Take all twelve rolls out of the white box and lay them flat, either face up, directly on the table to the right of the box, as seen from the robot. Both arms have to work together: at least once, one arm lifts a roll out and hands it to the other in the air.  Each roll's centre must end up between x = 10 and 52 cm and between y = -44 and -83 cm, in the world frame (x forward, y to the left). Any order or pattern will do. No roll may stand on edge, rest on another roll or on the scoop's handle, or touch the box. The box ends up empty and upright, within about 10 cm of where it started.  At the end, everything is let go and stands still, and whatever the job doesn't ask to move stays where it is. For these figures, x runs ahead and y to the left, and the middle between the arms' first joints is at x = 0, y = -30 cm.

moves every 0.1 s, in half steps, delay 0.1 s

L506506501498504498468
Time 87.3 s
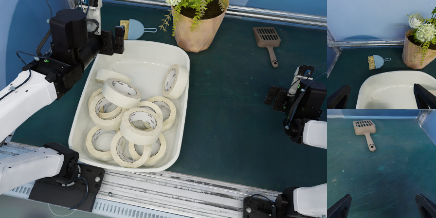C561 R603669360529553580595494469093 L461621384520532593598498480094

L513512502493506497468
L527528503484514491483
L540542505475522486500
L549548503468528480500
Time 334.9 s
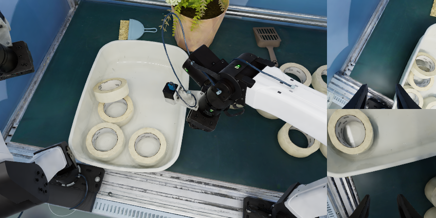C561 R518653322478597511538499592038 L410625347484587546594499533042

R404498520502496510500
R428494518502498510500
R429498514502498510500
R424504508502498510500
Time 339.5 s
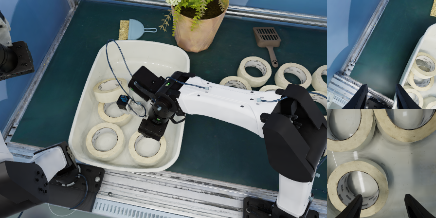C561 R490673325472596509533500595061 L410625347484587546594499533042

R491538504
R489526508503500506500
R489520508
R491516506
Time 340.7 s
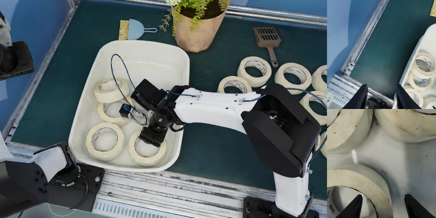C561 R489683325470595510533500595061 L410625347484587546594499533042

hold
hold
hold
R502500500500500500460
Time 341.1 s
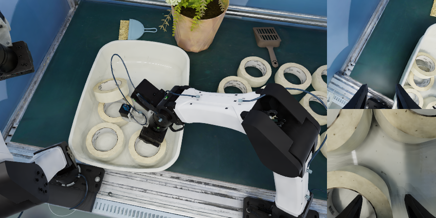C561 R489684326470595510533500595061 L410625347484587546594499533042

R500500500500500500460
R500500500500500500460
R500498502502500500477
R500498502502500500478
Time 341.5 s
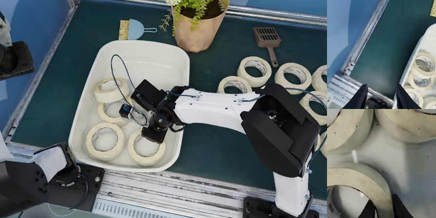C561 R489684325470595510532500595022 L410625347484587546594499533042

R500498502502500500478
R500498502502500500479
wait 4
R500492502
R499484504
R499460504
R497438505
R497406505
R493380505
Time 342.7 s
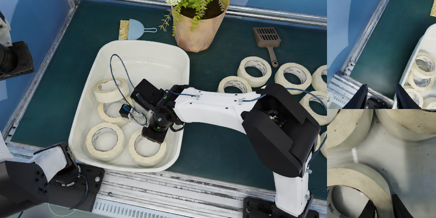C561 R489682325473596509533501595022 L410625347484587546594499533042

R499358506503500506490
R507346505503500506490
R537356513503498504490
R565374520502498500490
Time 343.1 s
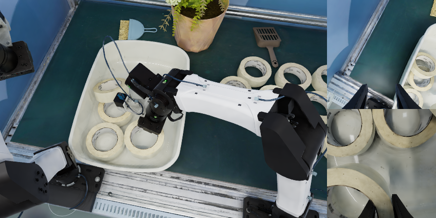C561 R488665327471595510532500595022 L410625347484587546594499533042

R590406524499496496490
R599426526499494496490
R594436523500492500490
R561446509501490504490
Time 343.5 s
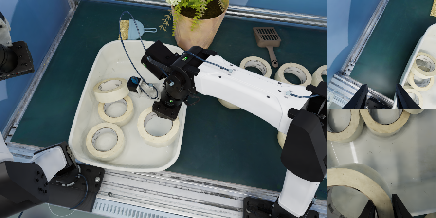C561 R502657333475596510534498594022 L410625347484587546594499533042

R561450501499488504490
R569456497498488502490
R583456498498488502490
R567458497498492502490
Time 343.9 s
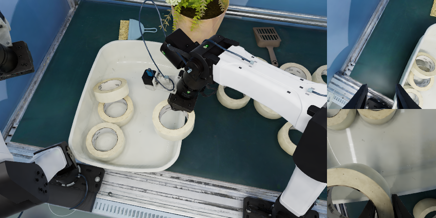C561 R512654335476597509531499595022 L410625347484587546594499533042

R568456495499492504490
R571458488499490504490
R583456484499488504490
R564458486499490504490
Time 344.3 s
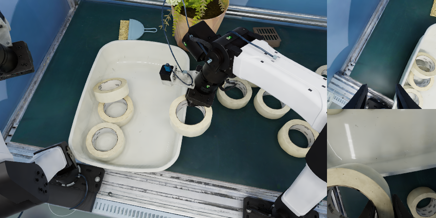C561 R524651337477597508530499595022 L410625347484587546594499533042

R565464488499490506490
R571476486497488505490
R579480485497488505490
R585488496497488507490
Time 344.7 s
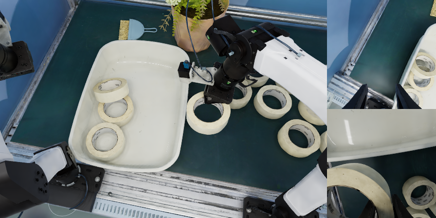C561 R535650338477597507529499596022 L410625347484587546594499533042

R579496499500486508490
R571504501500486508490
R570510503500486508490
R565510508504484509490
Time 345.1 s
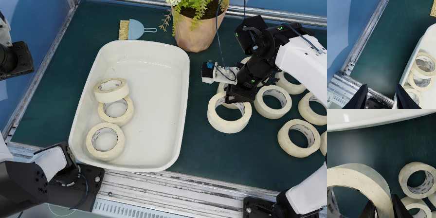C561 R550654340477597505527502596022 L410625347484587546594499533042

R567514510504484511490
R542508504502486512490
R539516501502486512490
R543526500502488512490
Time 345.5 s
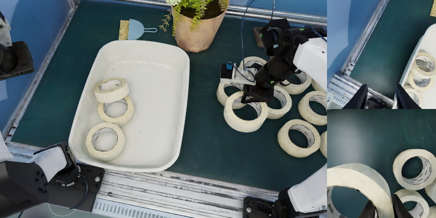C561 R560657343475597507524500597022 L410625347484587546594499533042

R550534497500488512490
R538522499500492510490
R522522500502490508490
R510522498502490510490
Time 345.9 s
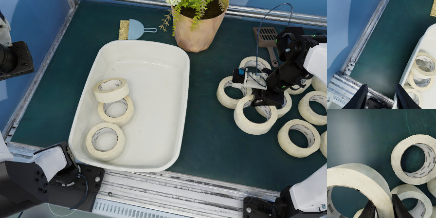C561 R569663344474596507523499597022 L410625347484587546594499533042

R507526495500492510490
R509524492498496509490
R507518495500496508490
R501510496500496508490
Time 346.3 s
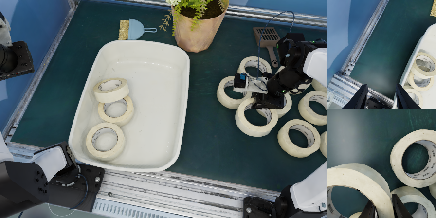C561 R570668343473596506520499598022 L410625347484587546594499533042

R499508494498498509490
R497508493498498509490
R496510491498498509490
R494512489498498509490
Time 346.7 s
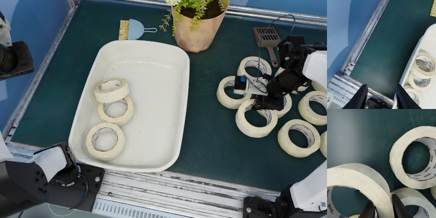C561 R571671344472596507519498598022 L410625347484587546594499533042

R494508491498500509490
R495502493496500509490
R495496493496500509490
R495494493495500507490
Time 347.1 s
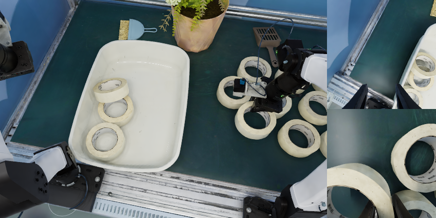C561 R571673344472596507519499598022 L410625347484587546594499533042

R495490493497500507490
R495490493497500507490
R495490493497500507490
R494490491497500507490
R494490491497500507490
R496490491497500507490
R496490491497500507490
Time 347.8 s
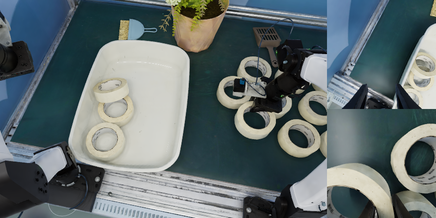C561 R571673344471595507519498598022 L410625347484587546594499533042

R496490491497500507490
R496490491497500507490
R496492491497500505490
R496492491497500505490
R496490491497500505490
R496492491497500505490
R496490491497500505490
R496490491497500505490
R496492491497500505490
R496492491497500505490
R496490491497500505490
R496490491497500505490
R496492491497500505490
R496492491497500505490
R496492491497500505490
R498498490495500505490
R498502490495500505490
R498508490494500503490
R498510488
R500514488
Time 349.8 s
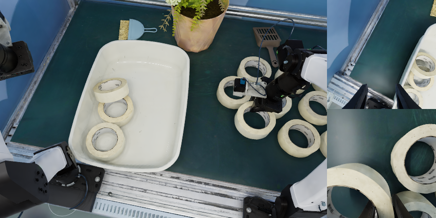C561 R571673343471595506519499598022 L410625347484587546594499533042

R500516492
R501518494
R501518496
R501518496
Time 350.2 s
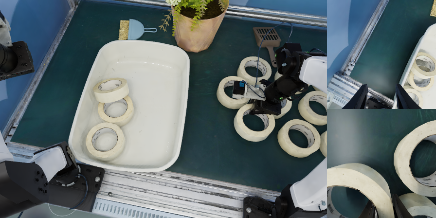C561 R571676342471595505519500598022 L410625347484587546594499533042

R502520498
R500520498
R500520498
R500518498
